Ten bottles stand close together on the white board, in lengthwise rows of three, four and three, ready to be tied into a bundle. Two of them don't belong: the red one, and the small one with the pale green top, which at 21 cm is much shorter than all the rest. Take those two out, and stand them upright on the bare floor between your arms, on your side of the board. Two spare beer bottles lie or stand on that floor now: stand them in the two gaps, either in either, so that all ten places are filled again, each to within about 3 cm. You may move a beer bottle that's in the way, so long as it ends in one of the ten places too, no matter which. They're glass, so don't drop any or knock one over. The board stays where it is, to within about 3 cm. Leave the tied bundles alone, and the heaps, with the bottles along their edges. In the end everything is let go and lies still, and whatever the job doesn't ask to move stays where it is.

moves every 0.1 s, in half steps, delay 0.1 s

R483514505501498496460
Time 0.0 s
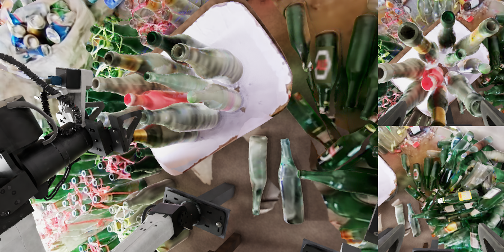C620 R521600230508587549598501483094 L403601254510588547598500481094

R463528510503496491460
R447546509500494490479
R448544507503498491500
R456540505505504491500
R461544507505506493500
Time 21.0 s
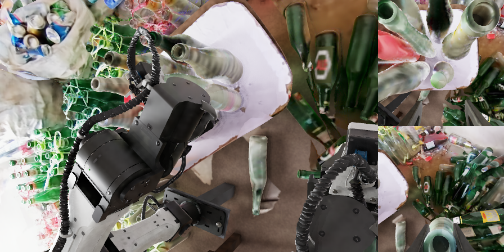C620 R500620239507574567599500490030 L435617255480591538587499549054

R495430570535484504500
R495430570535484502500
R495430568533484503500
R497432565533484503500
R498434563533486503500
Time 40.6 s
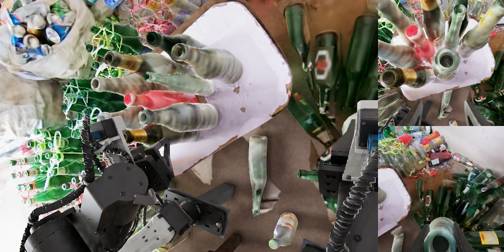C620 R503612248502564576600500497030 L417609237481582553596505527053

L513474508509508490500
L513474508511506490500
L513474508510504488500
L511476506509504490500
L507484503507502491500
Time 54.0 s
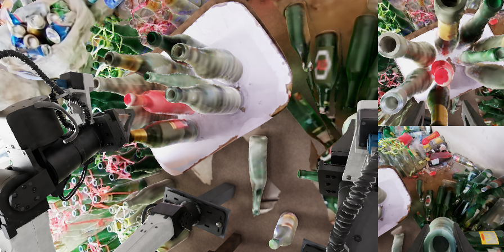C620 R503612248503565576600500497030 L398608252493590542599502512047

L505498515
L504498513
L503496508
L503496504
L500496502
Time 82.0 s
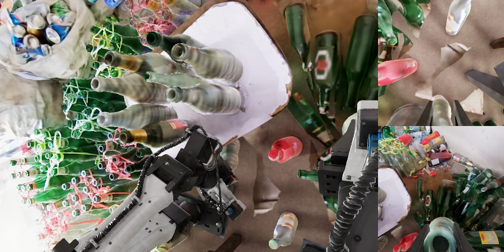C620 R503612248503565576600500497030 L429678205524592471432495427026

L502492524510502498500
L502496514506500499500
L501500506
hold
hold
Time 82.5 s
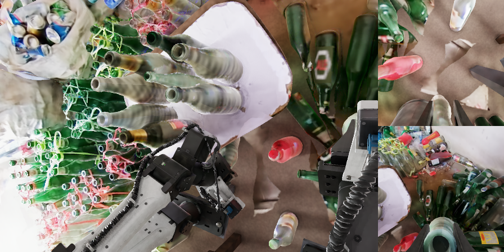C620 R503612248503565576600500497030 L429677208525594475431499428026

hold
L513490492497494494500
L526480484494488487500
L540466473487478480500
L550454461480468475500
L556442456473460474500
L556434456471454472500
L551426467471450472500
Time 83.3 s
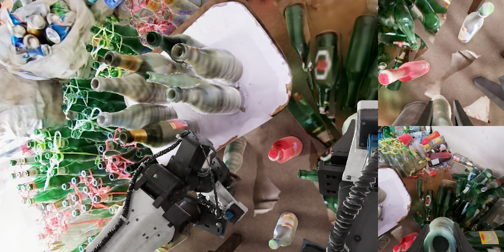C620 R503612248503565576600500497030 L435670206537590478441505419026

L551420477473448472500
L549414490475446474500
L549408502479446473500
L546402511484444474500
L543400517486444474500
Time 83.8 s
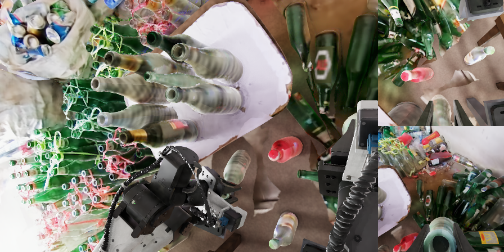C620 R503612248503565576600500497030 L441655205555583489473505404026

L540400520488444474500
L535402527488444474500
L530404532490444475500
L527402538494442477500
L521404541496442478500
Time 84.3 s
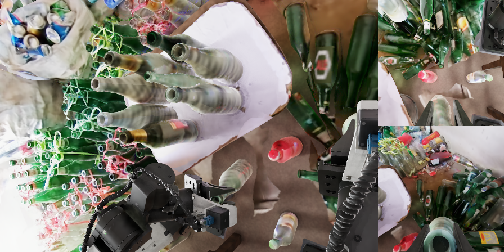C620 R503612248503565576600500497030 L444640207563578503503501400026

L517402544498440478500
L512404547500438478500
L510406547501438480500
L504406550503438479500
L501406553502436477500
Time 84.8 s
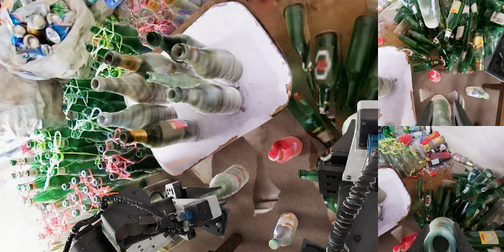C620 R503612248503565576600500497030 L443626212561575524539497408026

L497408555504434477500
L495412556505434479500
L491414558507434479500
L490416560509434478500
L488422565511434480500
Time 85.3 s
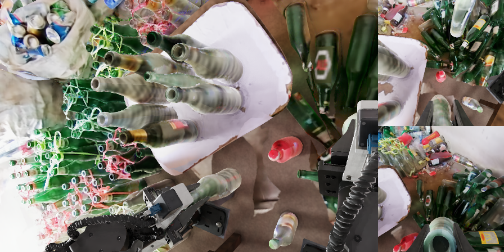C620 R503612248503565576600500497030 L438614216552574544569494428026

L487426567511434482500
L485430569513434482500
L483430570515432481500
L483436568517432483500
L483438568518434485500
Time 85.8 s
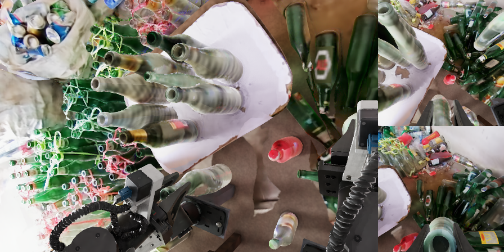C620 R503612248503565576600500497030 L432607223532575558590495456026

L481444566520434485500
L479448566520434487500
L478454562522434486500
L478458560522434488500
L477464559522434488500
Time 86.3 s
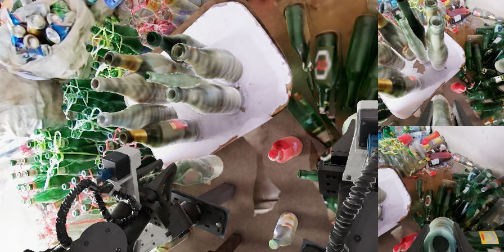C620 R503612248503565576600500496030 L427605230511575566599498486026

L477468557523434490500
L475474555525434490500
L473480555525434492500
L472490553525436494500
L474494551524440496500
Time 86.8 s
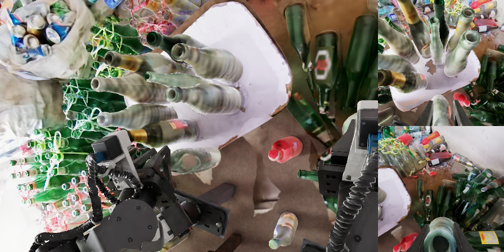C620 R503612248503565576600500496030 L423606236484574566597500523026

L479490544524452496500
L485490541524460496500
L486488539524466498500
L488488538522468500500
L488492536520472501500
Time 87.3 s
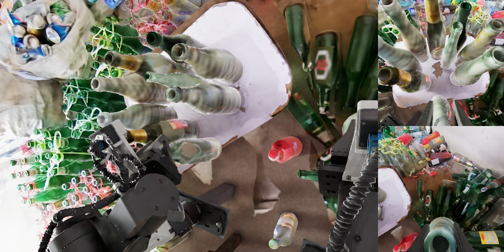C620 R503612248503565576600500496030 L420608240472573563591499541026

L491488532520478501500
L491488532520478501500
L491492532518478501500
L491494532519478503500
L493490530519482503500
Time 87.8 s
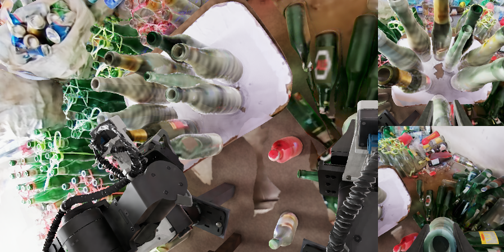C620 R503612248503565576600500496030 L419610242467573560586498550026

L494486527519486503500
L496484525519490503500
L496484525519490503500
L496484525517492505500
L496484525517492505500
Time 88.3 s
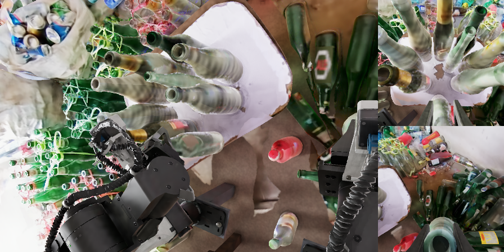C620 R503612248503565576600500496030 L418610242465572560585497553026

L496486523515492506500
L497486519515494504500
L500488514512496500500
L502492510508498499500
L501496506
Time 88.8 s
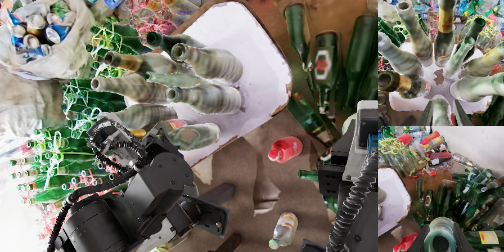C620 R503612248503565576600500496030 L418609245461568562583496556026

hold
hold
hold
hold
L494504511498496500500
L488508524498490498500
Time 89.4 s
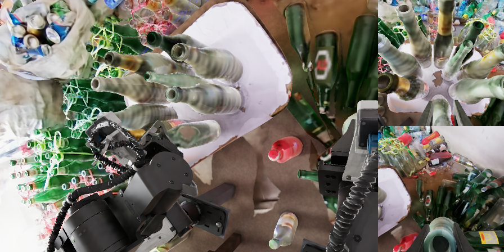C620 R503612248503565576600500496030 L418609245461567563582495556026

L484512535495486497500
L484512539495486497500
L487508541495490495500
L488506540493492493500
L488506538492494491500
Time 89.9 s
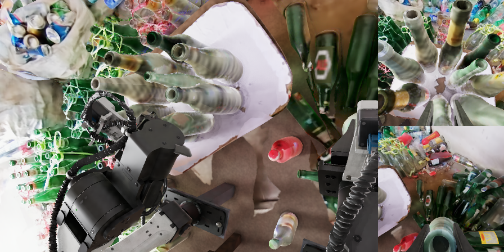C620 R503612248503565576600500496030 L412611252453567557574496567026

L488506536493494493500
L487508529493494493500
L484506523495494495500
L483504519495492495500
L481504517497492494500
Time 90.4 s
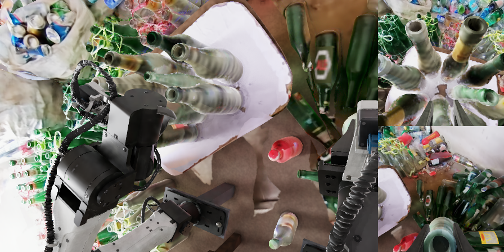C620 R503612248503565576600500496030 L406611259447569550567497574026

L481504517497490494500
L478506516497490494500
L476506516497490494500
L476506514497488494500
L488504510497494494500
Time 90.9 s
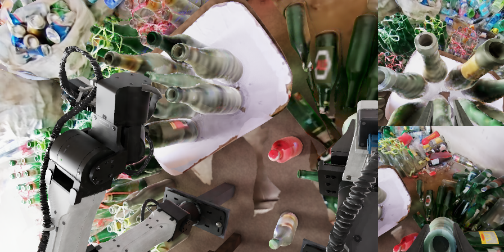C620 R503612248503565576600500496030 L399612262442569544559497581026

L491506510499494494500
L491508508499494494500
L489510508499494494500
L493508509499496494500
L497508507501496494500
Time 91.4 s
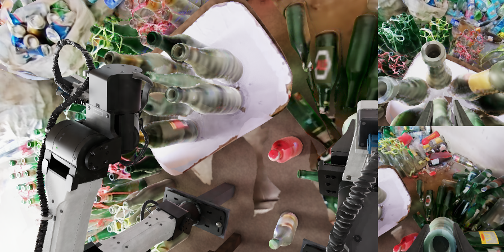C620 R503612248503565576600500496030 L394613263440569540554498584026

L497510505499496494500
L494514503499496494500
L492516503497494494500
L498516502499496494500
L502514502497498494500
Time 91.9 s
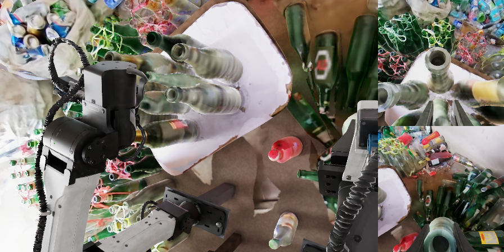C620 R503612248503565576600500496030 L392613264438569538550497586026

L506512501
L506512501
L508512501497502494500
L508512499
L508512499
L506510499
L504508499
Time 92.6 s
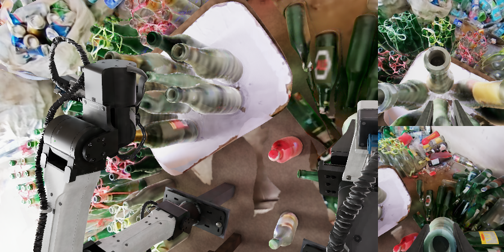C620 R503612248503565576600500496030 L392614264439570538550497586026

L502508498
L502506498
L500504498
hold
hold
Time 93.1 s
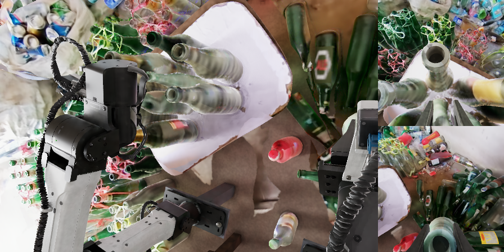C620 R503612248503565576600500496030 L392615264440571538550497586026

hold
L500504500
L500510502502500500500
L500512502
L500512502
L500506502
L500510502
L500512502
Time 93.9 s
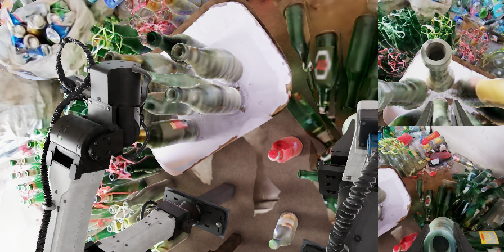C620 R503612248503565576600500496030 L392617264440571537550497586026

L503514504
L503516506
L503516506
L505516505500500498519
L505516505500500498519
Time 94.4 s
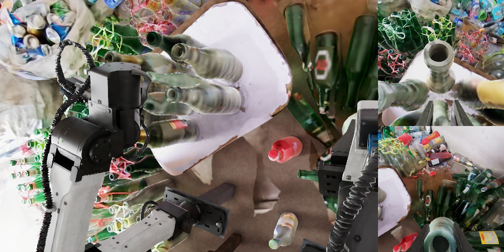C620 R503612248503565576600500496030 L392617264439569538550496586028

L504516501497500496512
L504514499
L504512497
L504512497
L507504493494500499500
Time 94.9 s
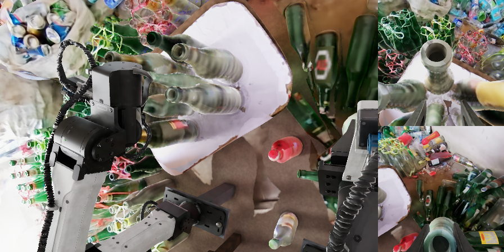C620 R503612248503565576600500496030 L392618264439569539550496587043

L506494489492502499500
L510480484490502500500
L511462482492502501500
L513444482494502501500
L516434477494502501500
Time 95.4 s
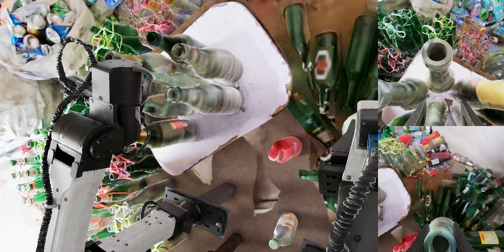C620 R503612248503565576600500496030 L392616264439570537549497587043

R475498494498494500500 L511420478498502500500
R449498488496488499500 L505410479504502499500
R452498490496490499500 L501434480
R440494484496488501500 L483442481502506502500
R436488482496488501500 L467448483502508502500
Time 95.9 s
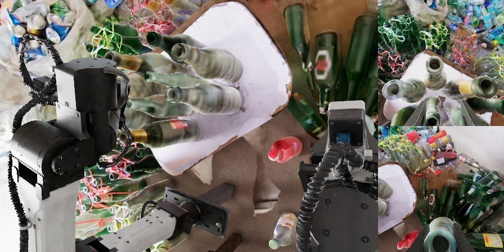C620 R496613248498565576600499504030 L394602264441569541549490587043

R434482481496490499500 L461442486506512501500
R428476480498488500500 L447442485508514501500
R428476482498490500500 L445450485508516501500
R426482482498490498500 L439462488504518501500
R453490486496496499500 L463478494500518502500
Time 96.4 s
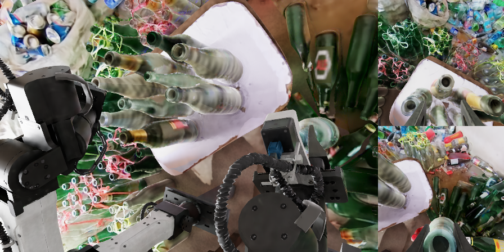C620 R478609244487565575598499519030 L382596261441569543550488586043

R454494489494496499500 L465490498497520505507
R448498490493496497500 L461492498497522505507
R431494487493492495500 L448492492497522505500
R445496489494494499500 L463482494501518504500
R452496490496496499500 L471480497501522506500
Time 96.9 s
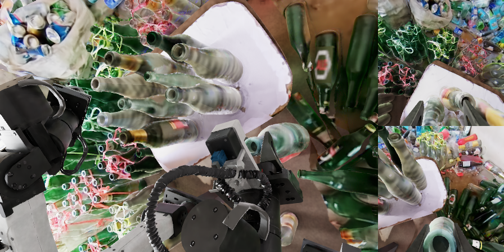C620 R463607241478566572595499530030 L370598259442571541553494585050

R449498488495496497500 L469484497501522506500
R433496487495492495500 L456490493499522506500
R445498489495494497500 L469484495501518506500
R448498490496496499500 L482484499501520506505
R446500491495498497500 L488486500501520506505
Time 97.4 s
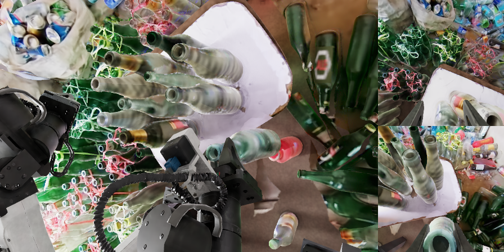C620 R451606238471566569592500538030 L363600258444572541558498582052

R432498491497496496500 L483490495499520506500
R444500491 L487484494501516506500
R446502495498498500500 L498478498505514505500
R443500501500498500500 L507474503507514505500
R430496504500496502500 L507474503507510505500
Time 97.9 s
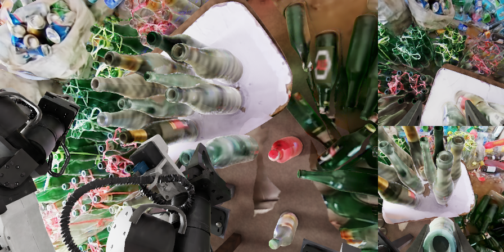C620 R438607236467567566589500545030 L360602256445573541561502579054

R436494503 L506476501509510505500
R443496513503498506500 L506476501509508505500
R453496522507500505500 L504478501509506503500
R456496526507500505500 L502484502504504501500
R455494524507500505500 L501494504
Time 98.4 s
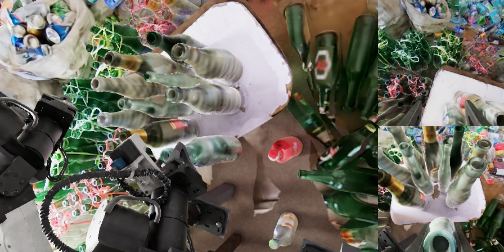C620 R427609236463568563587501550030 L360599256445571545564501577054

R459490523509500505500 L499496504
R469488519509502505500 L499496504
R473488519509502503500 L498496502
R477490520508502501500 L498494502
R480494524508500501500 L498496502
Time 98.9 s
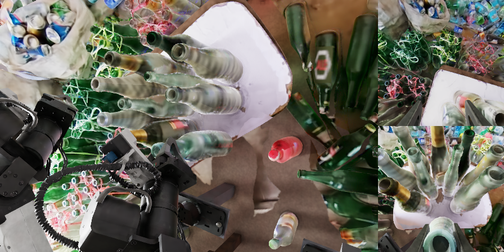C620 R422610238461567563586502551030 L361599256446571545565501576054

R480496524508500501500
R479496522508500499500
R485494519506500499500 L500504502
R488492516506500499500
R492488513506500499500
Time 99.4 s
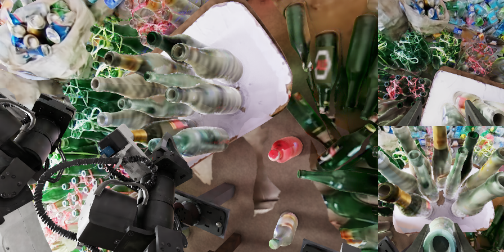C620 R420611239461567563586502552030 L360598257446571546565500576054

R492488513506500499500
R492488513506500499500
R492490512506500499500
R496494511
R499496508
